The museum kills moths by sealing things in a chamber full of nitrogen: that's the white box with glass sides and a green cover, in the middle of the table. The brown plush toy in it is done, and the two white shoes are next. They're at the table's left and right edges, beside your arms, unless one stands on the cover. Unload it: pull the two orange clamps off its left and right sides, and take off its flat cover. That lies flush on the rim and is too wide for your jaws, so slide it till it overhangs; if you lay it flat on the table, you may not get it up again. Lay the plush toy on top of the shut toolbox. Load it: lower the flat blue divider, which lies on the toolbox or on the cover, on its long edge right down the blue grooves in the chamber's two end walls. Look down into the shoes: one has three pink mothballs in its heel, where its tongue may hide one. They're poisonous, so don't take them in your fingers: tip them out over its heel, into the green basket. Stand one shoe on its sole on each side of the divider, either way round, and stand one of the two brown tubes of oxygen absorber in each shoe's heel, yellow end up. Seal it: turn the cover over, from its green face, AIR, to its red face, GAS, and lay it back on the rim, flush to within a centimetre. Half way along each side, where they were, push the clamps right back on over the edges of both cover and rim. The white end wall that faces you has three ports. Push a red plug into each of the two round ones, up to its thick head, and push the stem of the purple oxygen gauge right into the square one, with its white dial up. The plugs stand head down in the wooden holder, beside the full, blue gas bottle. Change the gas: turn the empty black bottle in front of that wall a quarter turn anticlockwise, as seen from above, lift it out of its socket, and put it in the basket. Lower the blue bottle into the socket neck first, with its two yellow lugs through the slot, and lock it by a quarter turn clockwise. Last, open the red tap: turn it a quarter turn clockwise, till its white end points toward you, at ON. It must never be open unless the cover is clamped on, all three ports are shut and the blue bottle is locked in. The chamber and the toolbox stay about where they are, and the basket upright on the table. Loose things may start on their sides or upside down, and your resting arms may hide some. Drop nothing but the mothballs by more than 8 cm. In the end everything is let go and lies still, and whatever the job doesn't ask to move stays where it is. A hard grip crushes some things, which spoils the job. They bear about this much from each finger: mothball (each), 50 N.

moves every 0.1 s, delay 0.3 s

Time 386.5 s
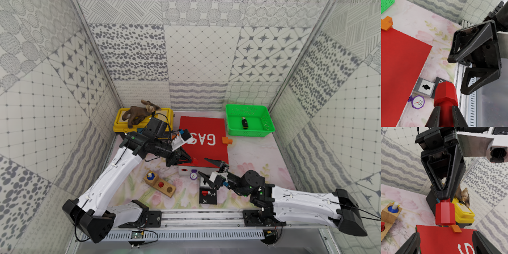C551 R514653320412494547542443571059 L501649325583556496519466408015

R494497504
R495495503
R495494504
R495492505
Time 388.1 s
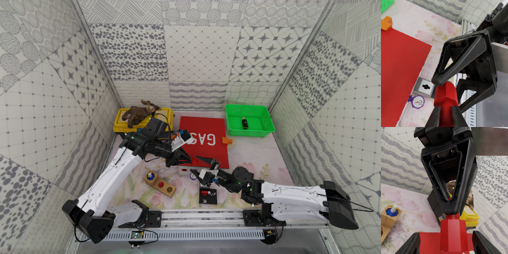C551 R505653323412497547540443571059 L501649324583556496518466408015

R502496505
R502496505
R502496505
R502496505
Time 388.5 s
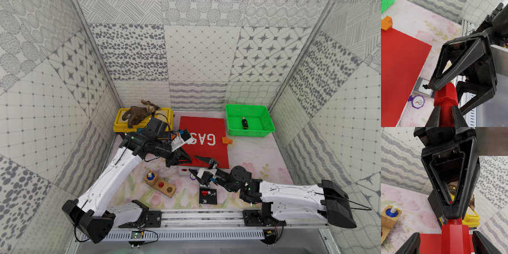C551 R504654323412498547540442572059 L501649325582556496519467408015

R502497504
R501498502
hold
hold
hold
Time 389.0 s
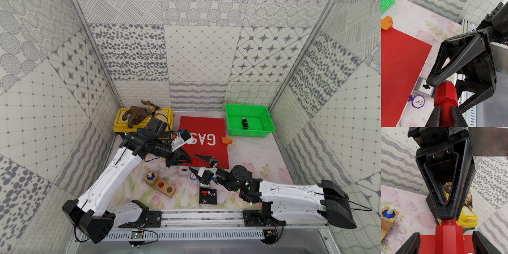C551 R504653325412496548541442571059 L501649325582556496519467408015

R500501500500500499460
R500502500500500499460
R500501500500500499460
R500502500500500499475
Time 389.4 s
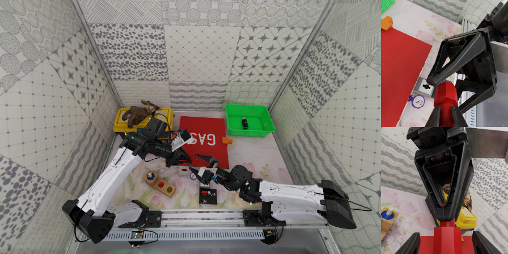C551 R504652325412496548541442570042 L501649325582557496519467408015

R500502500499500499475
R500502500499500500475
hold
hold
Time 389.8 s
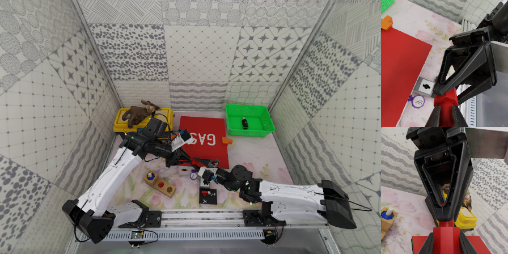C551 R504652325412496548541442570026 L501649325582557496519466408015

hold
hold
hold
hold
L500500501500500500520
L500500501500500500520
L500500501500500500516
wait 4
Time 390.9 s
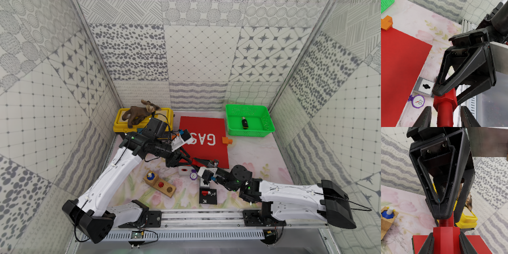C551 R504653325412496548541443571026 L501649325582557496519467408034

hold
L489493500
L477486501
R506512494498503500490 L471495499501502505500
R511525488494507501490 L473507494502506509500
R514529487493509501490 L479518488501509511500
R516523490491513504490 L479528489502510515500
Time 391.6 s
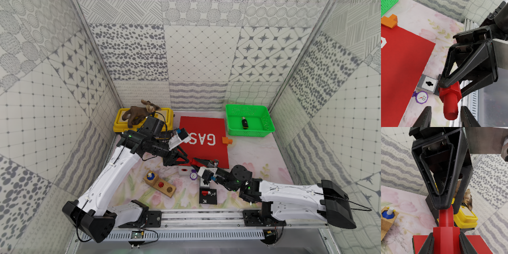C551 R505653325412496548541443571026 L495647328581558500522469408034

R519512498489519507490 L477535492504510518500
R516503502491518508490 L480531494503508516500
R517505504490520508490 L479537494503508518500
R518509505488522507490 L476540495503508519500
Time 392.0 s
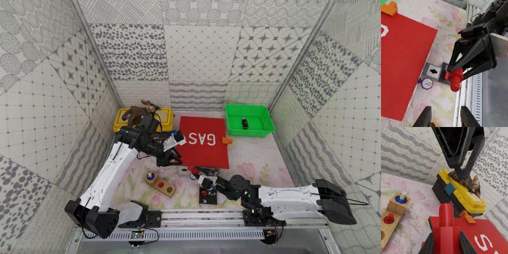C551 R507665320415504553543447573026 L491652325575566495517473405034

R515511503489518505490 L479535495502506517500
R516516504488519504490 L478536495503507518500
R517519505487521503490 L476537496504507519500
R514517502489517502490 L480532496504506516500
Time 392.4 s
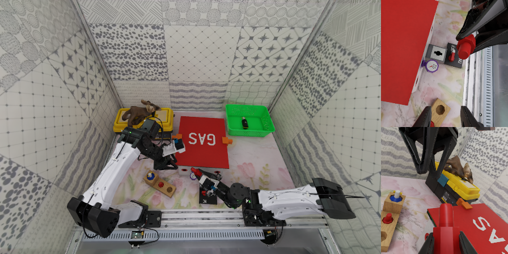C551 R510668318425506566558459570026 L485664324562578492513480403034

R514516502488518502490 L478533496505507517500
R515513503487520503490 L478533497507509518500
R512509502490518503490 L480528497506507516500
R514513501489519502490 L479531497506507517500
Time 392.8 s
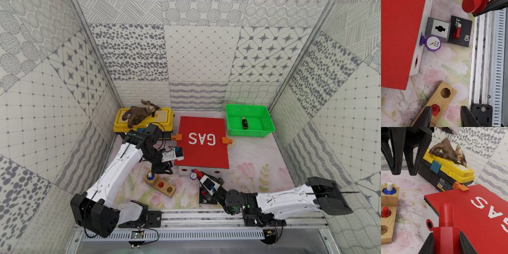C551 R513673318434512575568466565026 L480673323550586491510484402034

R517517501488520502490 L477533499507508518500
R515513501490517501490 L480528498506507516500
R517515501490518501490 L478530499506507517500
R520518501490520501490 L476532500507507519500
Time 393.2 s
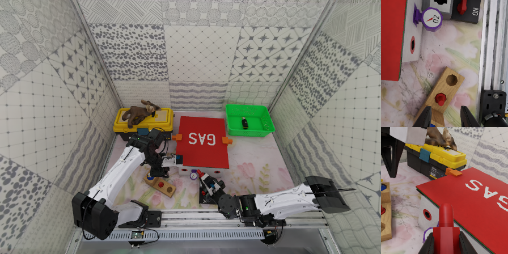C551 R516677318446521582578476558025 L474683323535593492504490401034

R517515500492517500490 L479527499506506516500
R520516500491518500490 L478529499506507517500
R524518501491519500490 L476531501508507518500
R521513500493516499490 L479527500506506516500
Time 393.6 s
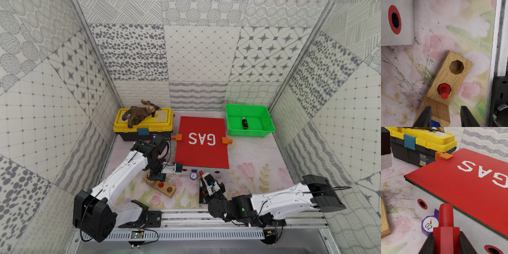C551 R518683318460532586588486546025 L468695321517598494497495400034

R525516500492517499490 L485515501505504511500
R527518500491519499490 L492503505504501506500
R529523501488521500490 L495500502503501504500
R532527502486522499490 L495500498501500503500
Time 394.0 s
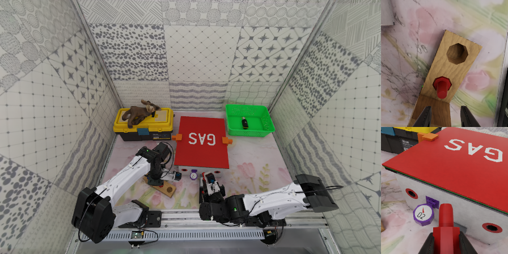C551 R523689318473542587594493532025 L463703321504600498490499400034

R535527503487520499490 L495500497
R533523505489518498490 L495500496
R528519504491514498490 L496500496
R524516503493511497490 L496501496
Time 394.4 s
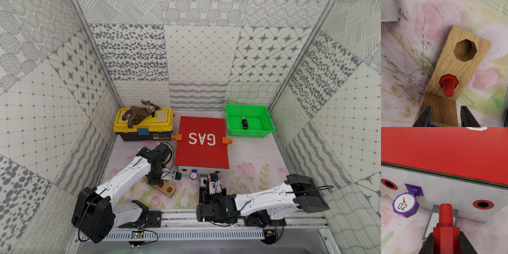C551 R527696318486552584599499516025 L463703323502600501490502401034

R522513503495508495490 L497501496
R522512503496506493490 L498501496
R521511504497505492490 L499500498
R520510504498504492490
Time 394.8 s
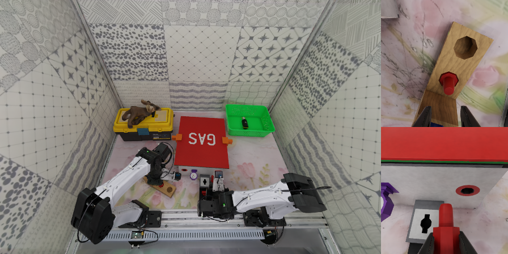C551 R532701319496561579600505501025 L462703322501600502490502401034

R518507506499503492490
R517505508500502492490
R514503508501501492490
R512502506501499492490
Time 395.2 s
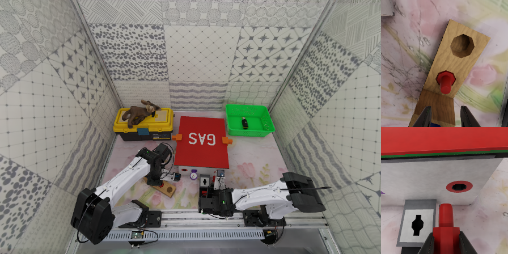C551 R535704320500565576600506495025 L462703321500600501490501401034

R511501503502498492490
R511501502502498492490
R511500502502498492490
R510499502502498492490
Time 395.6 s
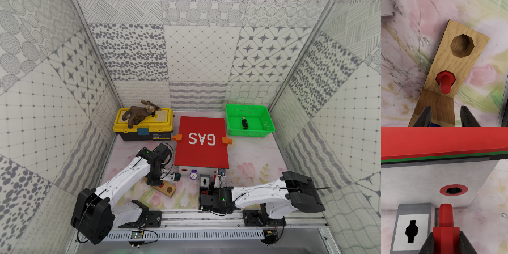C551 R536705322502566575600506492025 L462703321500600501490501401034

R510498502502498493490
R508498502502499494490
R506497502502500496490
R504496502
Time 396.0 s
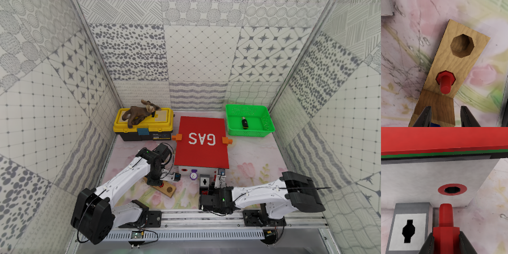C551 R537706322503566575600503494025 L462703321500600501490501401034

R502497502
R500497502
R499498501
R498499501
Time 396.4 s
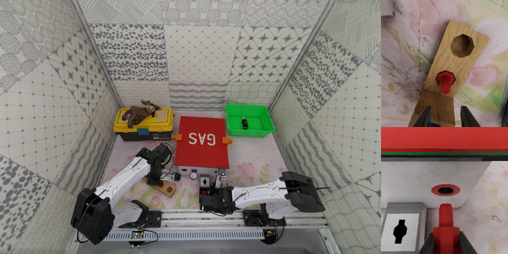C551 R539706322505565576600499494025 L462703321500600501490501401034

hold
hold
hold
hold
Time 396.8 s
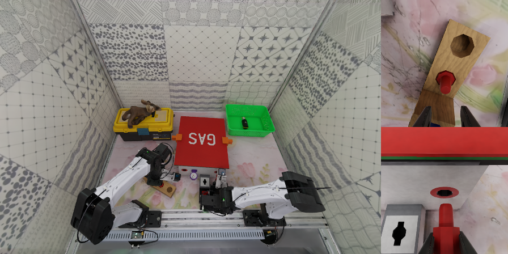C551 R539705323505564577600499494025 L462703321500600501490501401034

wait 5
R499498501
R499496502
R499496501
R498497501
R498497500
R499498500
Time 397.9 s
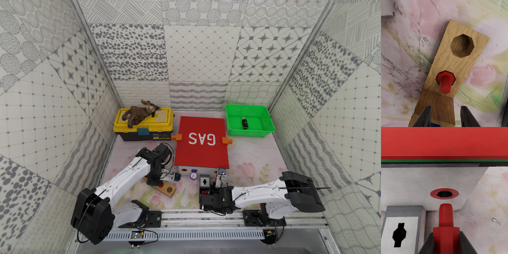C551 R539705323506564577600499493025 L462703321500600501490501401034

R499498500
R499498500
R499498499
R499498499
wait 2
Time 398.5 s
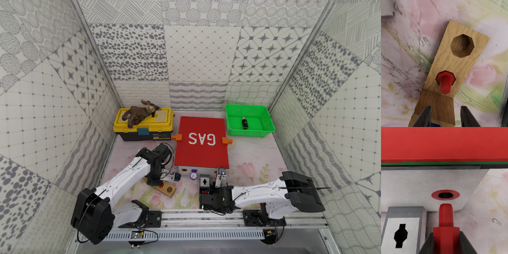C551 R539705323505564577600499494025 L462703321500600501490501401034

hold
R501500502
R501500504499499498490
R502500505
R501501505
